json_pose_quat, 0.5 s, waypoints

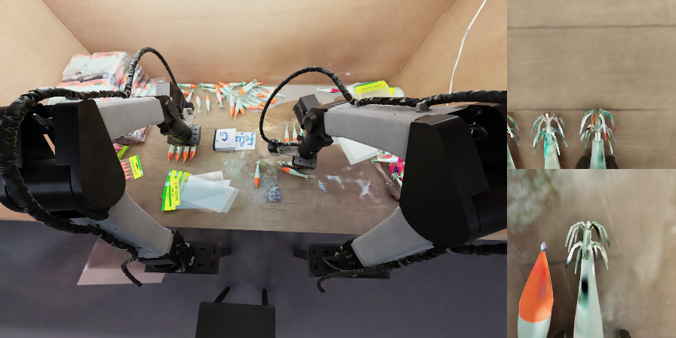R 292 -117 16, 1 12 -99, 98 -18 -1, 32. L 373 252 20, 23 -1 -97, -3 -100 0, 12. Camera 29 6 568, 40 4 -91, 2 -100 -4
{"right": {"position": [0.292, -0.117, 0.016], "rotation": [0.040, -0.767, -0.639, -0.043], "gripper": 0.032}, "left": {"position": [0.373, 0.252, 0.020], "rotation": [0.002, 0.993, -0.015, 0.117], "gripper": 0.012}}

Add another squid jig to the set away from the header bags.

{"right": {"rotation": [0.042, -0.767, -0.639, -0.042], "gripper": 0.008}, "left": {"gripper": 0.025}}
